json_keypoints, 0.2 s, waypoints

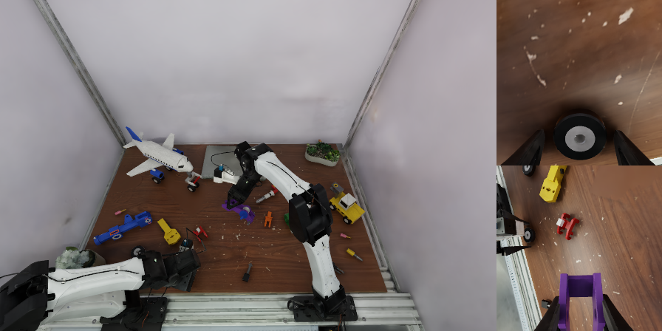R 316 -1 144, -27 51 -81, 83 -30 -47, 36. L 101 167 15, 24 -7 -97, -27 -96 0, 70. Camera -120 -53 896, 63 -1 -78, -1 -100 1
{"right": {"points": [348.6, -62.4, 241.8, 292.5, 7.6, 157.3, 339.1, -9.0, 131.2]}, "left": {"points": [72.7, 174.9, 131.5, 88.8, 123.5, 15.2, 113.3, 210.2, 15.2]}}

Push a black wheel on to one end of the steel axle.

{"right": {"points": [348.4, -62.3, 241.9, 298.1, 5.7, 154.1, 333.3, -6.9, 134.4]}, "left": {"points": [74.4, 174.4, 131.2, 95.5, 139.9, 15.1, 110.6, 191.9, 14.9]}}
